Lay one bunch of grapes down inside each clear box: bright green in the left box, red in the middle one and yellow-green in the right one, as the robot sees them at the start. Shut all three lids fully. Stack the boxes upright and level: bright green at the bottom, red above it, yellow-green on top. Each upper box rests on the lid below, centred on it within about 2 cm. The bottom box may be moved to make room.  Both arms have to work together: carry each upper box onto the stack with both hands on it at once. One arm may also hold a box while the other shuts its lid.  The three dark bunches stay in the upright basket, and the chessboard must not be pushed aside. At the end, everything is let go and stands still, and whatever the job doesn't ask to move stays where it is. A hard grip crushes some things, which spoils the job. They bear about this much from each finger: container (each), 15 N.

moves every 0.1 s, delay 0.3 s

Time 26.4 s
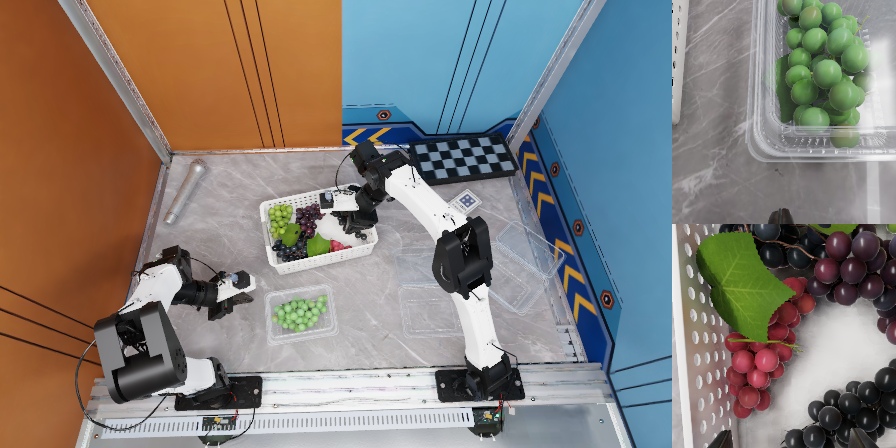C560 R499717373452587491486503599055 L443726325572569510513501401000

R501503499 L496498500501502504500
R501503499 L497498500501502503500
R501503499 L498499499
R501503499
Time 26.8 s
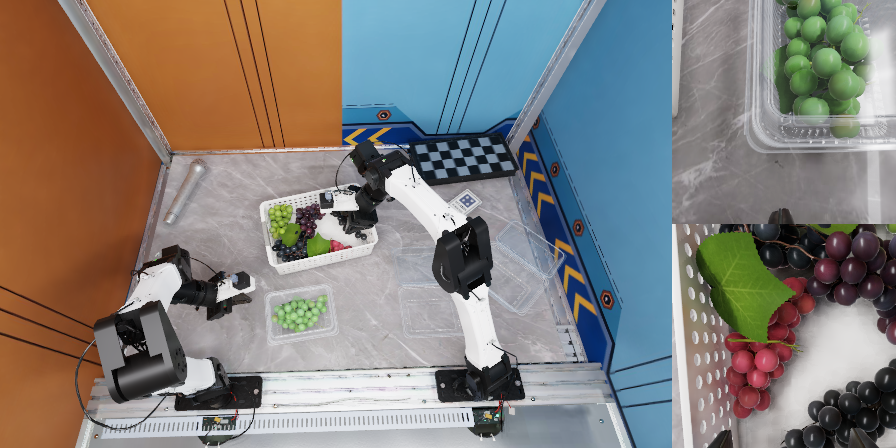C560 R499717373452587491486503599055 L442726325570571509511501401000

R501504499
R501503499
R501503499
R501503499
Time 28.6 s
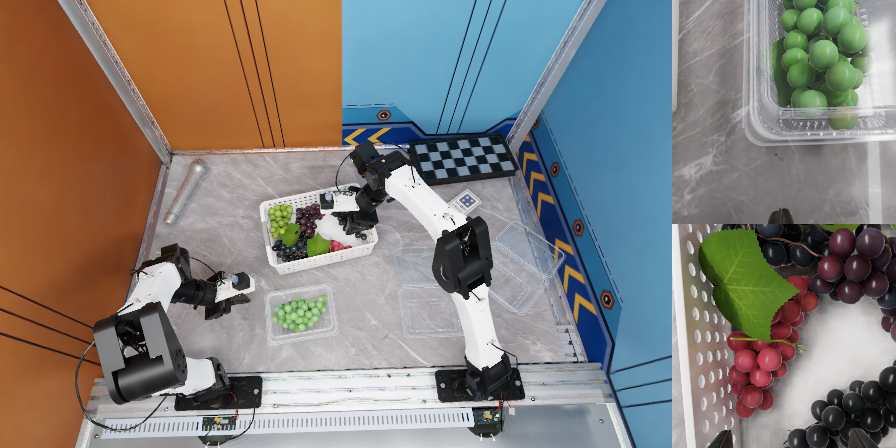C560 R499717372452587490486504599055 L442726325568573508510502400000

R473527501
R476526504503501500500
R482520505503502500500
R486522505503502500500
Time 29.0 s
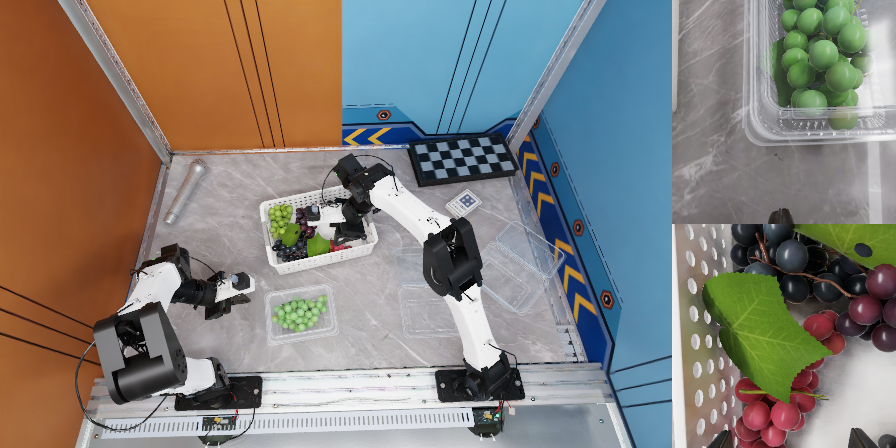C560 R490725367453587487484506598055 L442726325568573508510502400000

R487522504
R490517505
R490518506
R491517505
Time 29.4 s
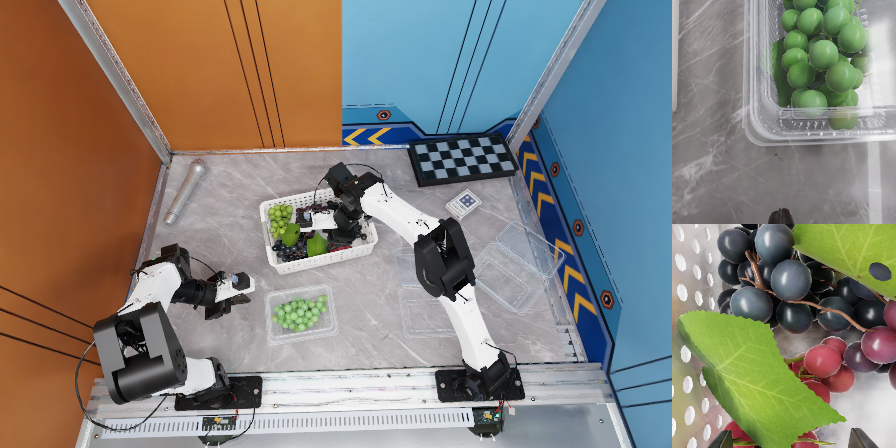C560 R486731367453588488484505599055 L442726325568573508510502400000

R492517504
R493516503
R493516502
R492517501
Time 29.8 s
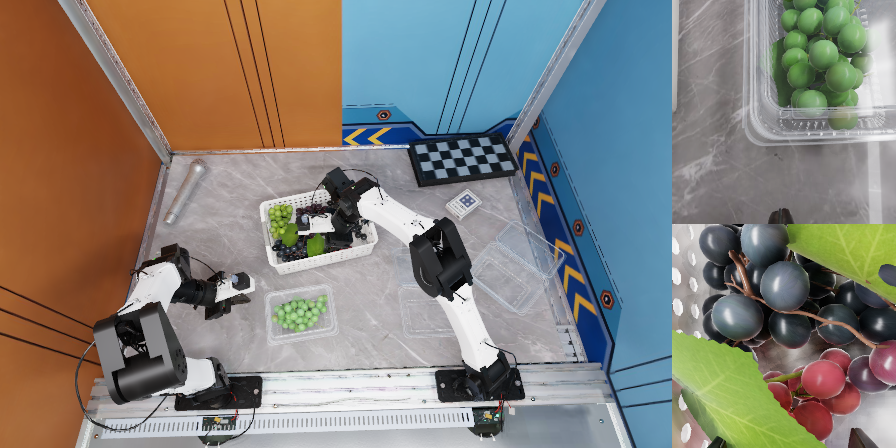C560 R484735367453588489485504599055 L442726325568573508510502400000

R492519500
R492520500
R492519500
R493518500
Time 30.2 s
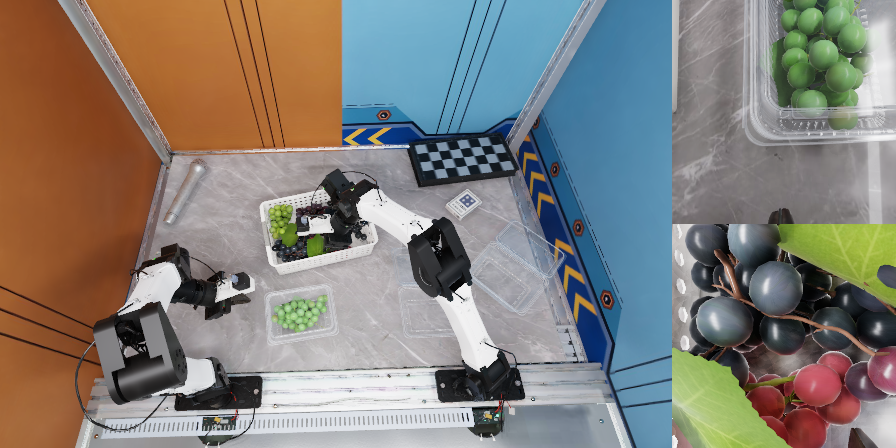C560 R483737368452587490485503599055 L442726325568573508510502400000

R493517499
R494517500500500499495
R494517499500499499495
R494516500500499499491
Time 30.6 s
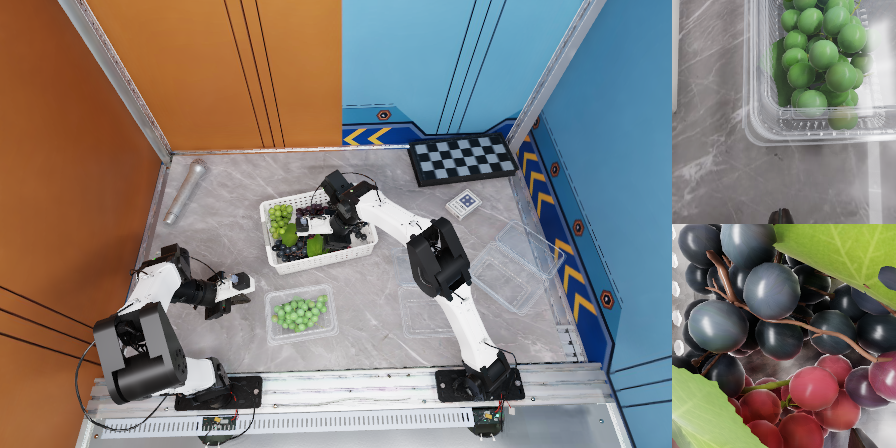C560 R483737368452587490486503599055 L442726325568573508510502400000

R495513498500499499491
R496511499500499499491
R497510500501500499491
R497510501501500499491
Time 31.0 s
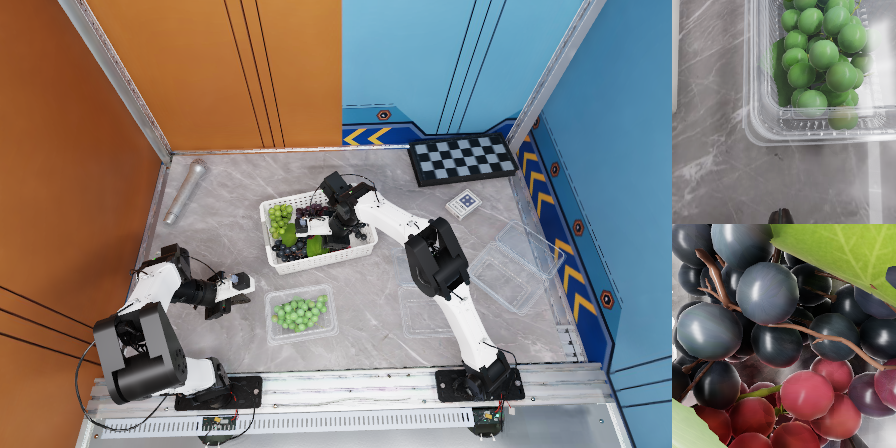C560 R482739368452587490486504599045 L442726325568573508510502400000

R498509501501500499491
R498509502501500499491
R498509502501500499491
R498509502501500499491
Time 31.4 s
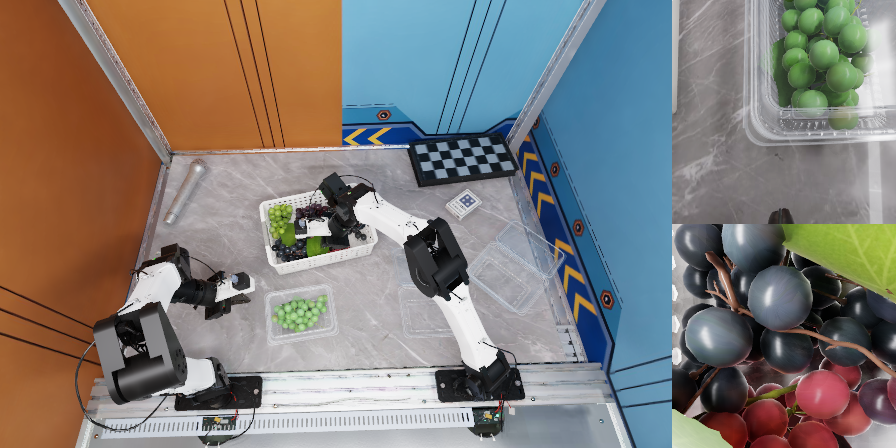C560 R482739367452587489485504599033 L442726325568573508510502400000

R498509502501500499491
R499509502501500499495
R499509502501500499495
R499509502501500499495
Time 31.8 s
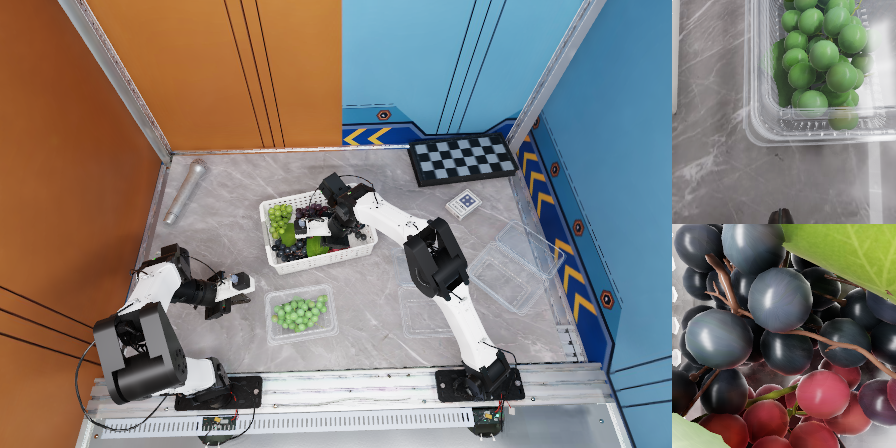C560 R482739367452587490486504599029 L442726325568573508510502400000

R499509502501500499506
R499509502
R499509502
R499509502
R499509502
R499509502
R499509502
R500497503
R501486504
R502468505500500500500
R503450505
R501430505
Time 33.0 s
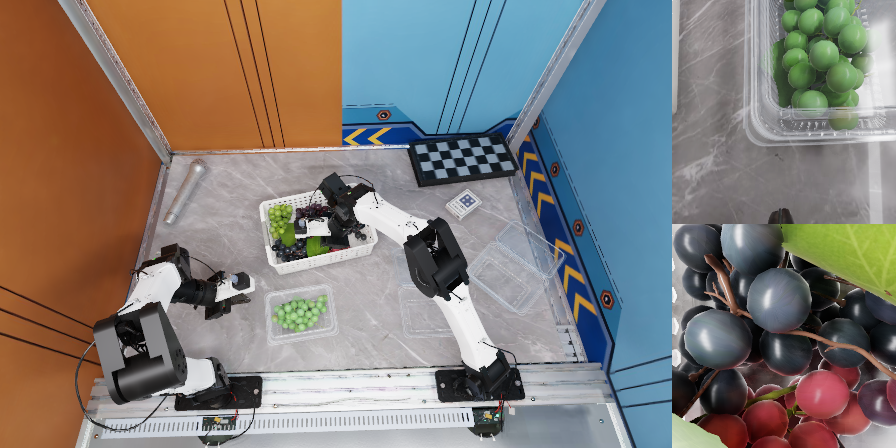C560 R482739367452587489486504599029 L442726325568573508510502400000

R500417505
R500423502502500504500
R503437497501500503500
R518460483498500500500 L508493505500494497500
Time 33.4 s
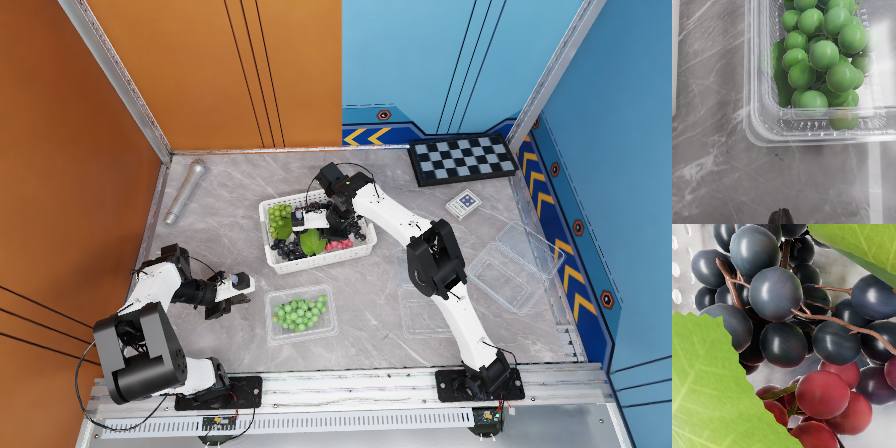C560 R481728369453588490486504599029 L442726325568573508510502400000

R528471478498500500500 L517486511501489494500
R545479467498501498500 L533476520502479490500
R553466467505502502500 L548470524501472486500
R560459469512503506500 L560474524500472485500
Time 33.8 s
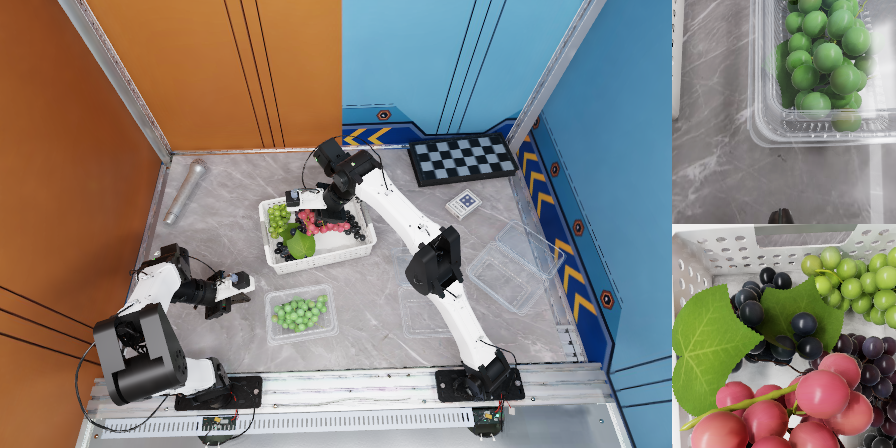C560 R481712370451587492486501599029 L442725326569572511512503401000

R562462470517503508500 L564477527498473485500
R563472470518503508500 L567488527497478489500
R562481470518502507500 L566495528497480494500
R562486471518502506500 L565499529499482497500
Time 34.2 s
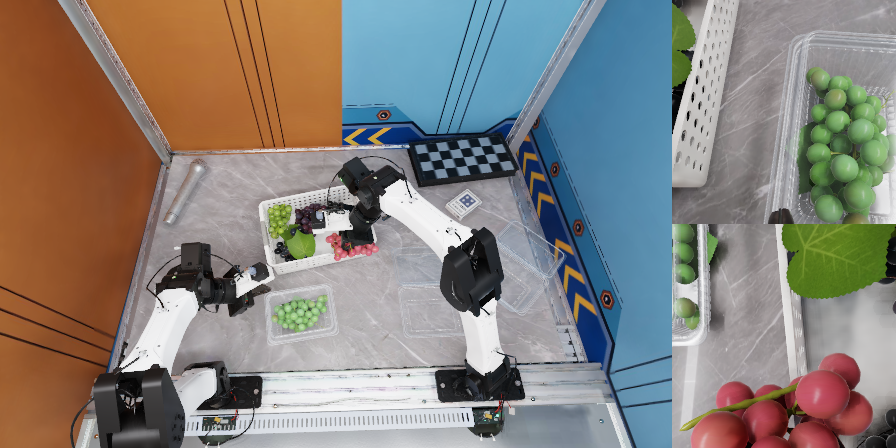C560 R500713354457589487488509599029 L459716329572564526527508404000

R562488470518502505500 L564500530501483498500
R561489469517501505500 L564502534503483498500
R560491468516501504500 L568497538506484497500
R558495467515500504500 L569498543508486496500
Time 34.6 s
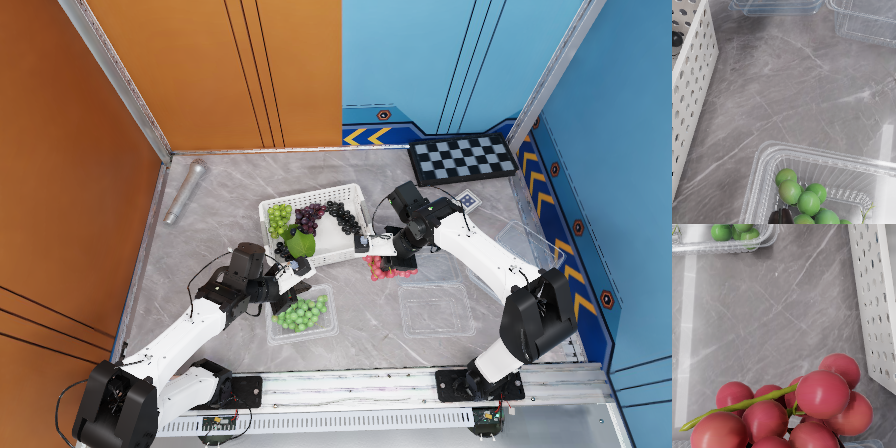C560 R522713340454589496493500600029 L483716329574562524532499405000

R556497463513498503500 L569502543509487495500
R544497466510497503500 L566508544508488495500
R532496470508495503500 L565512542508490495500
R514495479505494503500 L553508537508491495500
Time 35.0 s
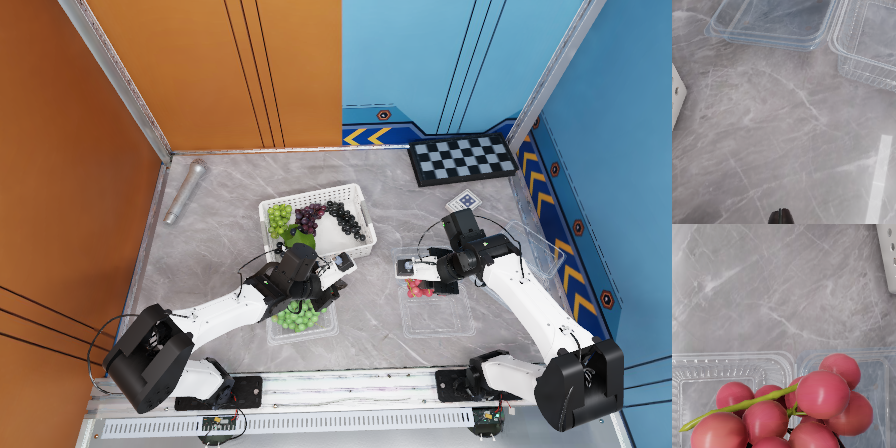C560 R544714330453588511499488599029 L505722334571565526536497407000

R504494486504494503500 L541504532508492495500
R497493492503495503500 L523497524507493496500
R496492494503496503500 L513494519506493496500
R496492495503498503500 L506495515506494497500
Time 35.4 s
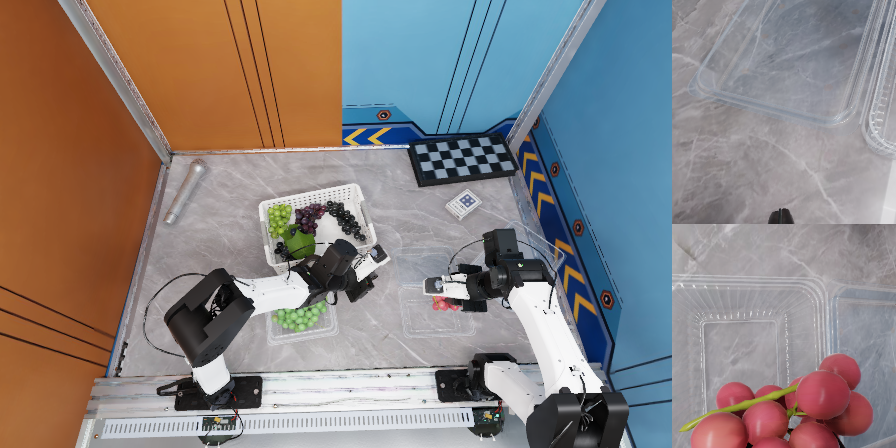C560 R556716324453587516500482598029 L523729342571565529539499408000

R496492495502499503500 L505497513505495497500
R497493496502499503500 L505497512505495498500
R498496497 L504498511505495498500
R500498499 L504498510504496498500
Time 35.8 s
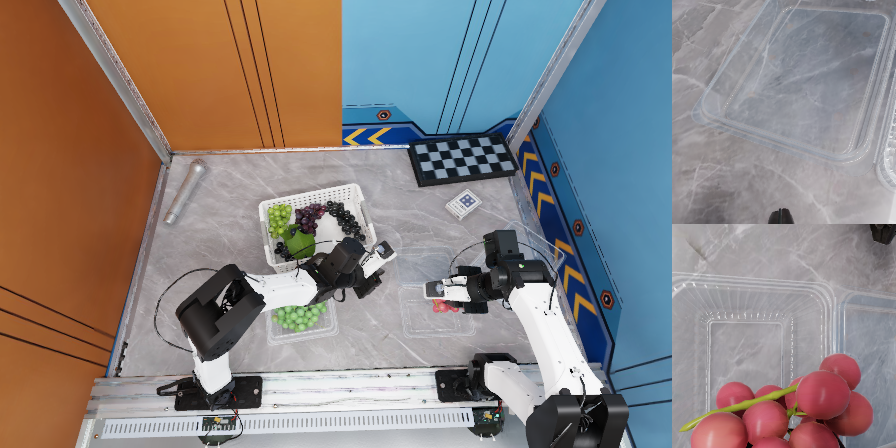C560 R556715323452586515496481598029 L527728344571563531541499409000

L503497508503497498500
L501497505
L501498503
hold
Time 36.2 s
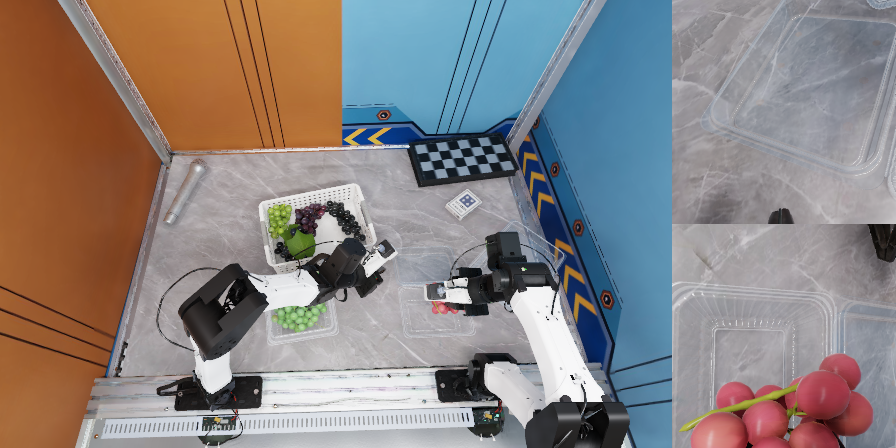C560 R555714321450585515496480598029 L528728346571561535543501410000

hold
hold
hold
hold
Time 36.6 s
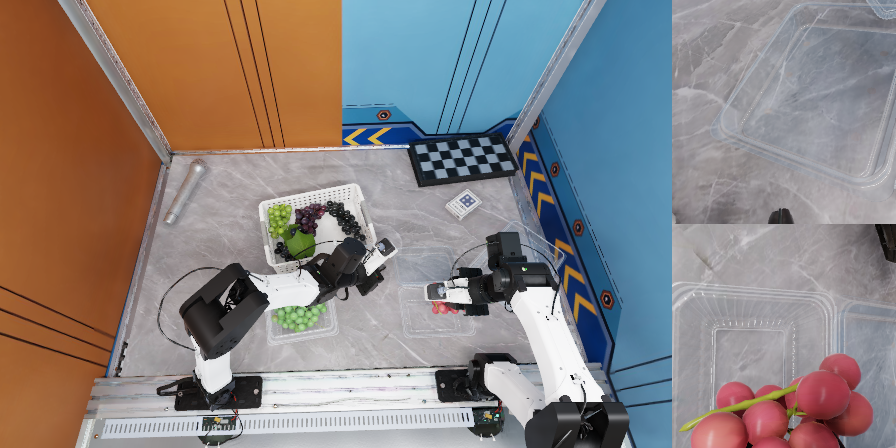C560 R555714321450585515496480598029 L528727348571560537545502411000

hold
R495509500
R489519500
R483532499
R480538501
R486531506502504499500
R491529512504505498500
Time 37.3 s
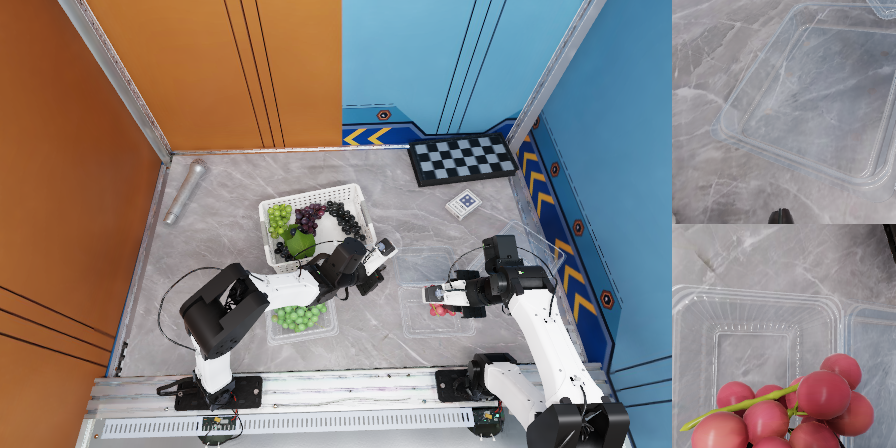C560 R553717320449585514495481598029 L528727348571560537545502411000

R494527515505505498500
R496522513504504498500
R499521511503504498500
R501519511504503499500
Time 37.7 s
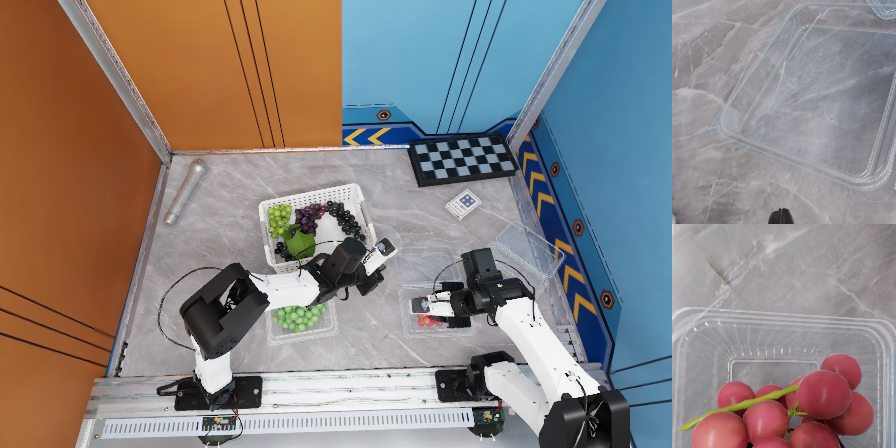C560 R548728318448585512494483598029 L528727348571560537545502411000

R501519508503502498500
R502518505501502498500
R503514505501502497500
R503513503501502497500
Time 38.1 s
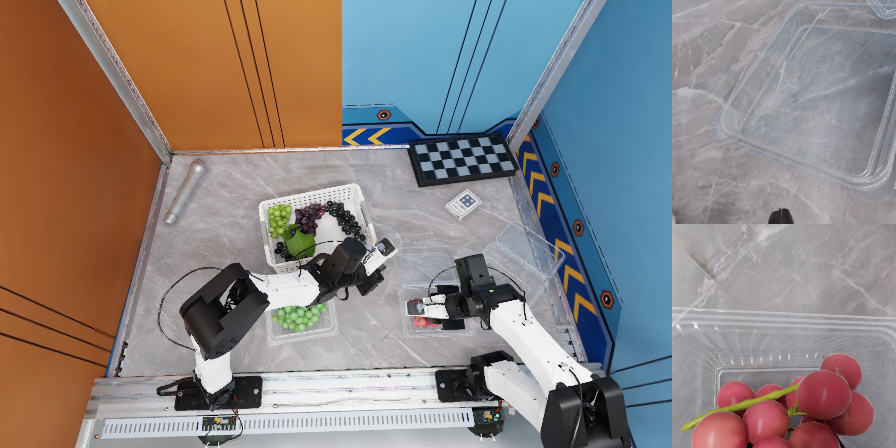C560 R547735319449585513496482598029 L528728348571560537545502411000

R503511502501502497500
R503511501500502497500
R504511500499501497500
R504514499499501496500
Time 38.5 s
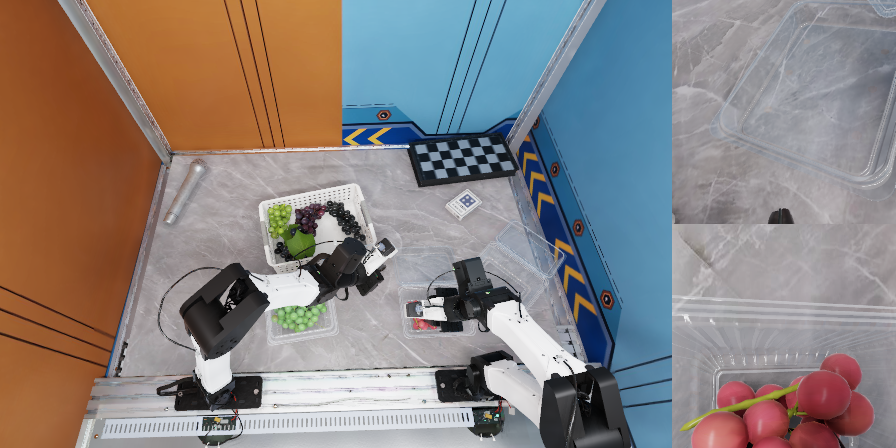C560 R548738319449585513497482598029 L528728347571560537545502411000

R505514498499501496500
R505513498499501496500
R505513498499501496500
R505513498499501496500
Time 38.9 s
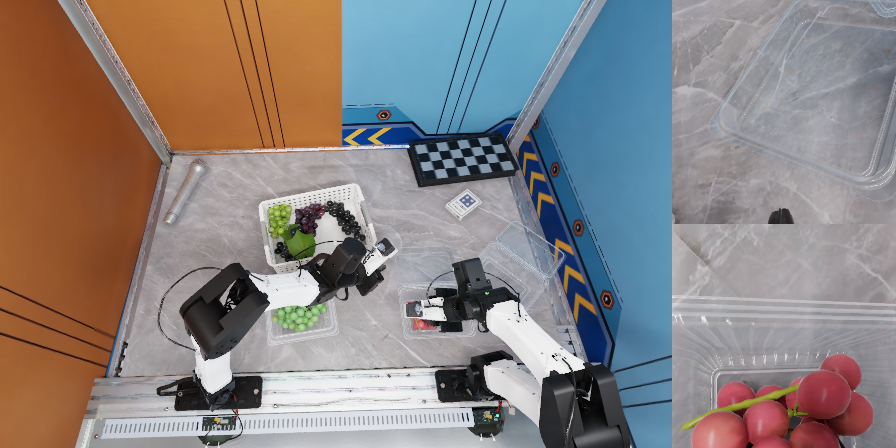C560 R548739319449585514497483598029 L528728347571560537545502411000

R505513498499501496500
R505513498499501496500
R505513498499501496500
R505512498500501496500
R505512498500501496500
R505512498499501496500 L503511500
R506513497499501495500 L506523500
R506513497499501495500 L508534501
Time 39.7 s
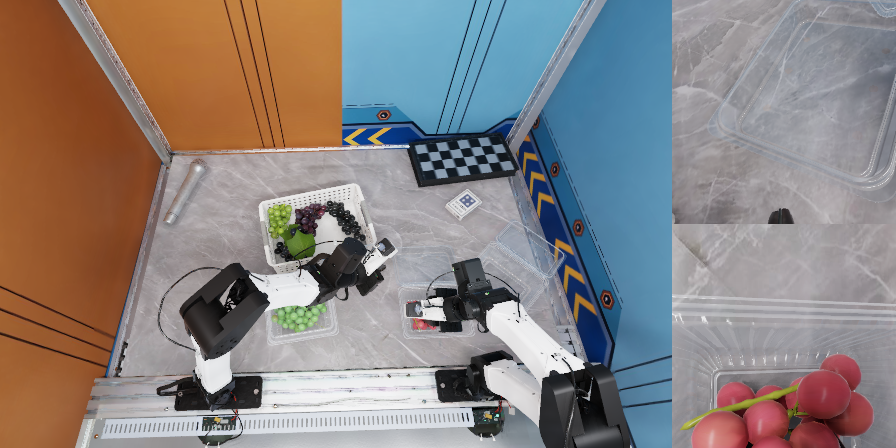C560 R547739319449585514497482598029 L528728347571560537545502411000

R506513497499501495500 L509536501
R506513497498501495500 L515522501502500497500
R506513497498501495500 L521509502503499496500
R506513497499501495500 L525496503503499496500
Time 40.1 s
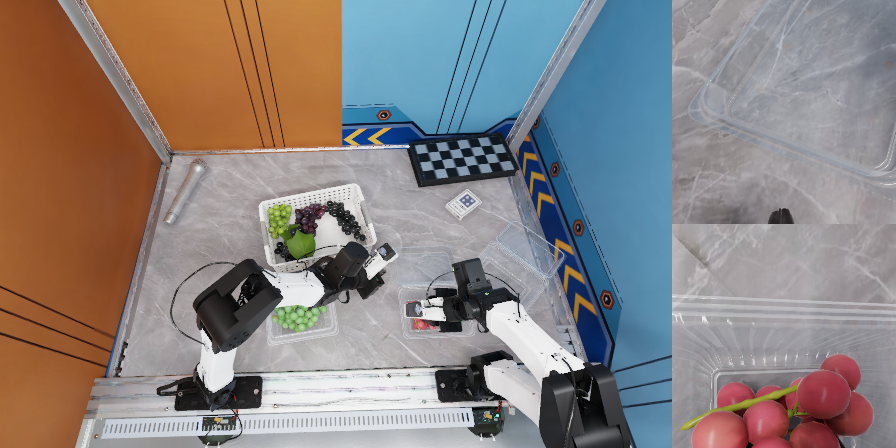C560 R547739319449585514497482598029 L529737347569563535544502410000

R506512498499501495500 L525497502502499497500
R506512498499501495500 L515498502
R506513497499501495500 L506499501
R506513497499501495500 L502492502
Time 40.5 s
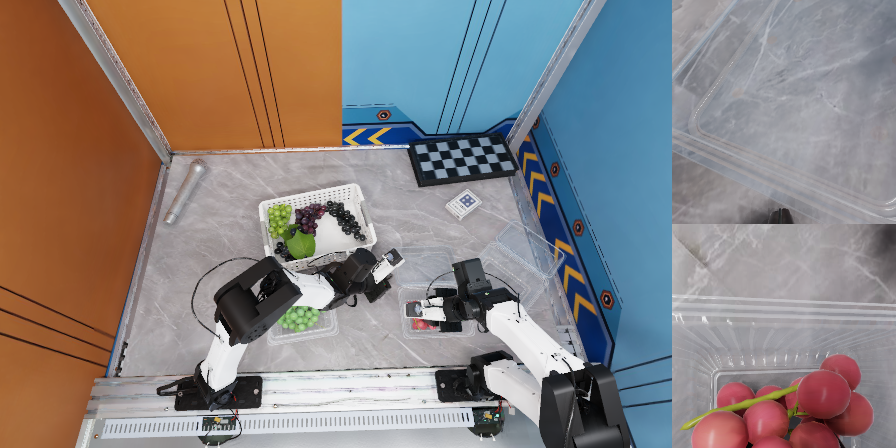C560 R547739319449585514497482598029 L535742347571561536543502410000

R506513496498501495500 L502485503
R506513496498501495500 L507478508
R506513496498501495500 L511471513
R506513496498500495500 L513458515501502497500
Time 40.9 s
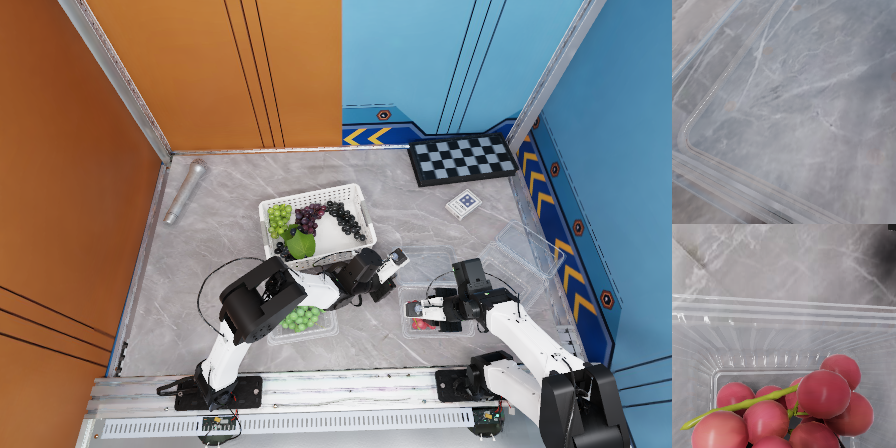C560 R547739319448585514498482598029 L537742348570561536544503410000

R507514495498500495500 L513448514502505496500
R507513494498500495500 L509442508502515496500
R507513494498500495500 L507435502502525495500
R506514493497500494500 L509432490502531494500
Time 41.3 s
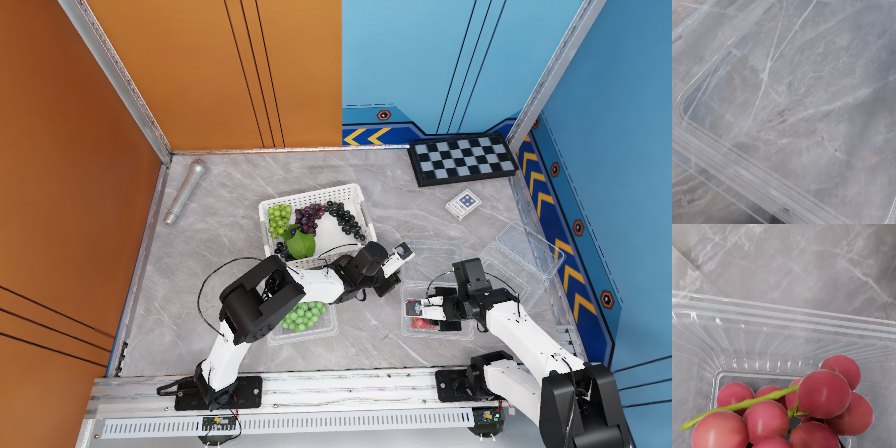C560 R547739320448584515498481598029 L540738351569563536544502410000

R506514492497500494500 L509434477502533493500
R507514493497500494500 L508443467501531495500
R507514493497501494500 L506451464500529496500
R507514492496500494500 L504464471500521496500
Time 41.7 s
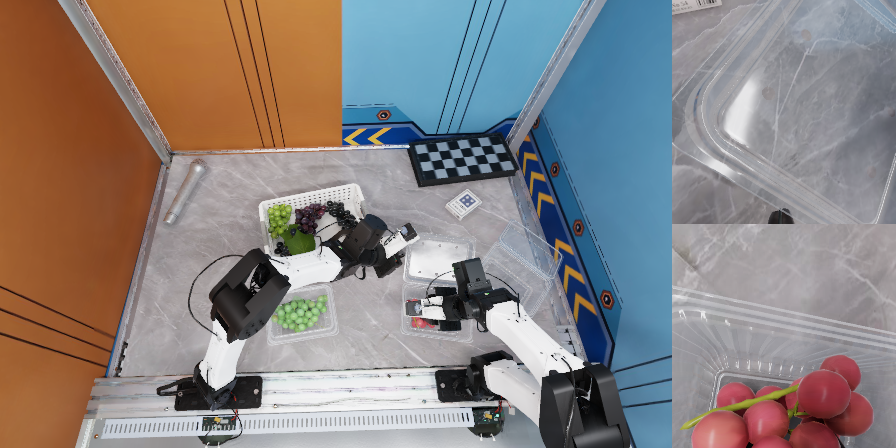C560 R547739320448584516498481598029 L541724356575561524529502404000

R507514492497500494500 L501474478500514496500
R507514492497500494500 L499480484500509496500
R507514492497500494500 L500480487500506496500
R507514492497500494500 L500480489501505496500
